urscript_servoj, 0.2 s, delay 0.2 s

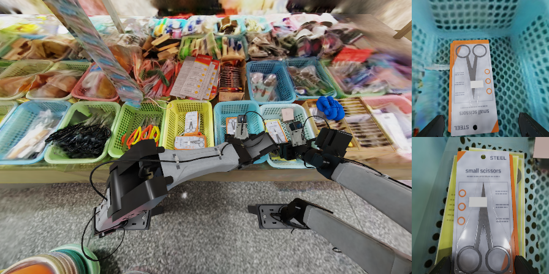R joints -21 70 22 -5 -17 -28, 280 -365 59, 65 7 -76, 19 -98 7, 63. L joints -67 133 101 -25 -41 -54, 311 -155 86, 76 -13 -63, -7 -99 12, 76. Camera 54 -11 575, 46 0 -89, -1 -100 -1
servoj([-0.3708, 1.2251, 0.3851, -0.0797, -0.3012, -0.4871]) # right
rq_move(80) # right
servoj([-1.1774, 2.3152, 1.7545, -0.4321, -0.7163, -0.9433]) # left
rq_move(45) # left

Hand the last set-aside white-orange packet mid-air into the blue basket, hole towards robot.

servoj([-0.3621, 1.0363, 0.3483, -0.0878, -0.3174, -0.4587]) # right
rq_move(101) # right
servoj([-1.1353, 2.1837, 1.5956, -0.2747, -0.5398, -0.6755]) # left
rq_move(46) # left
